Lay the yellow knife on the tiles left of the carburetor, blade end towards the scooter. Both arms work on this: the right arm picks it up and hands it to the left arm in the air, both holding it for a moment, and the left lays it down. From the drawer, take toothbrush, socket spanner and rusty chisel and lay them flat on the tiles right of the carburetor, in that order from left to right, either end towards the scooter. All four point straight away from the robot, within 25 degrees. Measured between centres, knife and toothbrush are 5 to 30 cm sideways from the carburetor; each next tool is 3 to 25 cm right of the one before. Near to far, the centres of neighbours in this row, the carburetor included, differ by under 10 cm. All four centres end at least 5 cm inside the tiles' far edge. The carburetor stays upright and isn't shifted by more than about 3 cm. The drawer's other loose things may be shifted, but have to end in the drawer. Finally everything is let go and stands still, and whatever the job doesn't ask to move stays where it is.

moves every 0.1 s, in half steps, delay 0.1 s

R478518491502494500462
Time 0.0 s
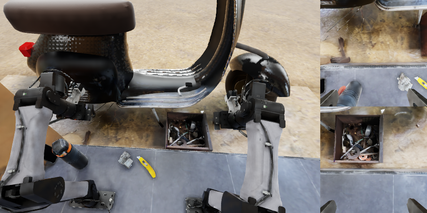C549 R570628336503589546600499496092 L416629348505589544600498492092

R455536482502488502462
R455532482504488500480
R449522480510488500500
R447522485514488499500
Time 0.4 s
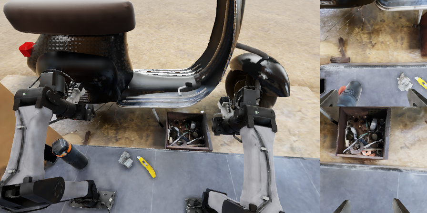C549 R565635333499590544600500502055 L416629348505589544600498492092

R437538479512486501500
R435540479512486501500
R437540483512488501500
R439538485514490501500
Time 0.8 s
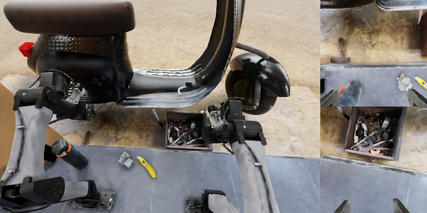C549 R554643328493589545599501514055 L416629348505589544600498492092

R439538485514490501500
R441538485514490501500
R441538487514492503500
R441538489514492503500
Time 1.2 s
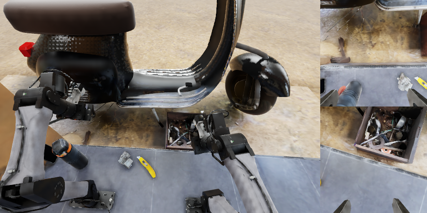C549 R542652324487588546597501526055 L416629348505589544600498492092

R439538489514492503500
R439538489514494503500
R439538489514494505500
R439536491514496505500
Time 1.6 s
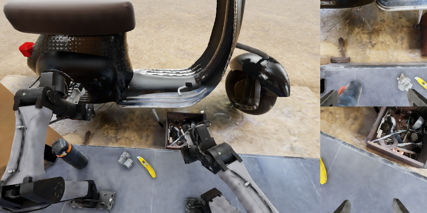C549 R531661319481587546593501537055 L416629348505589544600498492092

R440536493514496507500
R438534493516494507500
R438536493516494507500
R436536495516494507500
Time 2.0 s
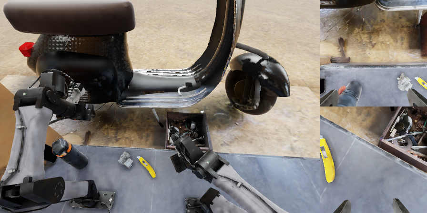C549 R521670314476586545589500546055 L416629348505589544600498492092

R434536495514496509500
R432540495514494507500
R430542495512494507500
R430540495512494507500
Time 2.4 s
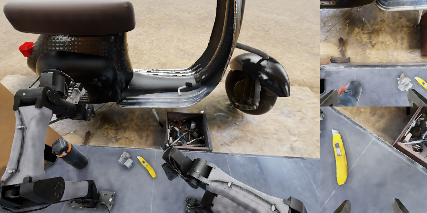C549 R510677310470584546584500555055 L416629348505589544600498492092

R434534497512496509500
R442524499513496511500
R450516502513498511500
R462510506510500510500
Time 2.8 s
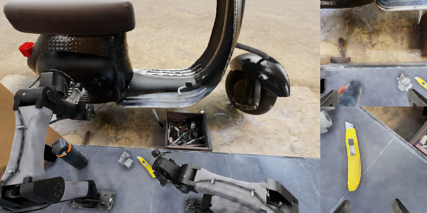C549 R501685307467583545579499561055 L416629348505589544600498492092

R468508506510500508500
R474508505508502506500
R478510501508502504500
R482510501506502504500
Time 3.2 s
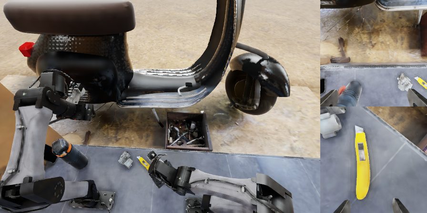C549 R496687306464581546578500563055 L416629348505589544600498492092

R484510503506502504500
R486510503506502504500
R484510501506500502500
R488508503
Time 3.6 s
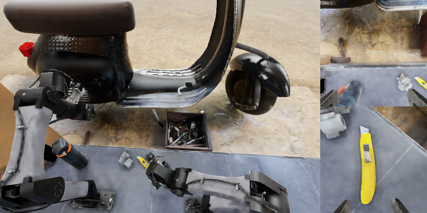C549 R493689305462580546576500564055 L416629348505589544600498492092

R492504504
R496500506504504502500
R500500504504504502500
R500500504
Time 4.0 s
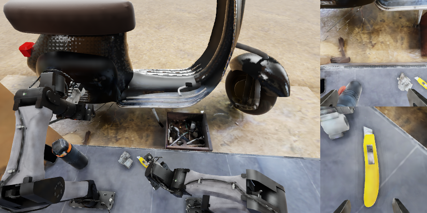C549 R492690305461580546576500565055 L416629348505589544600498492092

R502502504
R502500504
hold
hold
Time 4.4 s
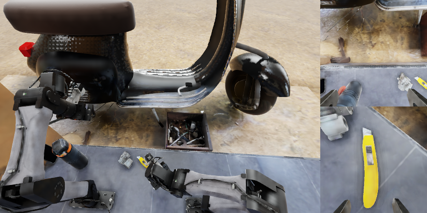C549 R492690306461579547577499564055 L416629348505589544600498492092

hold
hold
hold
R490516506
R485528513
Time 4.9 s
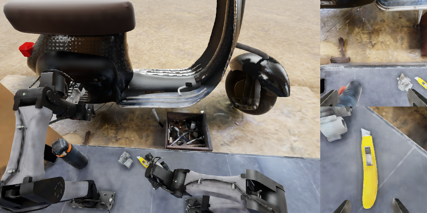C549 R492690306462579548577499564055 L416629348505589544600498492092

R481532517
R481524517500498502500
R481514515502496504500
R485512515502496504500
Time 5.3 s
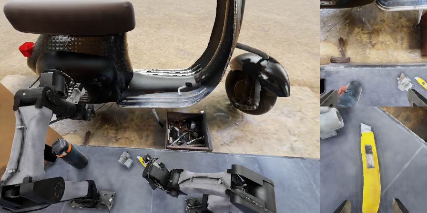C549 R490696307463580547577498563055 L416629348505589544600498492092

R488514511
R490512510
R490512508
R494514506
